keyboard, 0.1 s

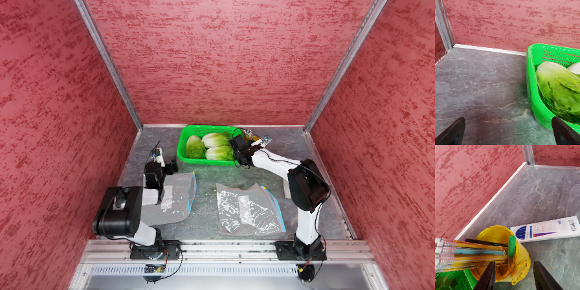R 215 720 570, 54 45 71, 62 35 -70, 40. L -264 757 515, -2 30 95, 99 -12 6, 93. Camera 882, 0 78 63, 100 -1 0

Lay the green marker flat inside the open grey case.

R> x1
